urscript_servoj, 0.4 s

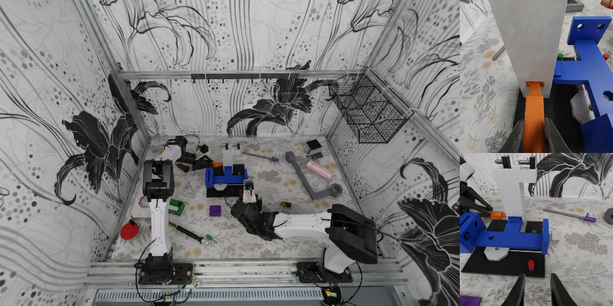R joints 66 95 47 8 56 35, 279 -12 141, 94 7 -35, 7 -100 0, 29. L joints 0 139 109 -51 63 82, 487 159 77, 7 -88 -48, -100 -6 -5, 21. Camera -129 58 895, 64 0 -77, -1 -100 -1
servoj([1.1554, 1.6558, 0.8261, 0.1357, 0.9713, 0.6060]) # right
rq_move(176) # right
servoj([-0.0019, 2.4216, 1.8946, -0.8957, 1.0939, 1.4294]) # left
rq_move(199) # left

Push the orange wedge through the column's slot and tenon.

servoj([-0.0402, 2.4378, 1.9294, -0.8946, 1.0837, 1.4069]) # left
rq_move(255) # left
